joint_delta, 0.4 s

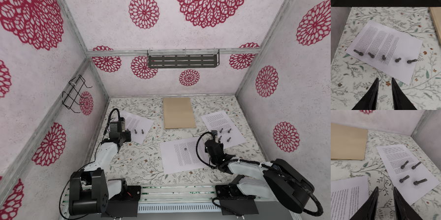R joints 36 71 14 16 41 19, 282 -231 72, 86 -19 -48, -12 -98 16, 32. L joints 4 70 35 -15 1 0, 319 323 100, 65 3 -76, 6 -100 1, 28. Camera -125 61 880, 63 0 -77, -1 -100 -1

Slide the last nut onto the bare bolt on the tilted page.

R504455575370131256501 L500500500500500500499
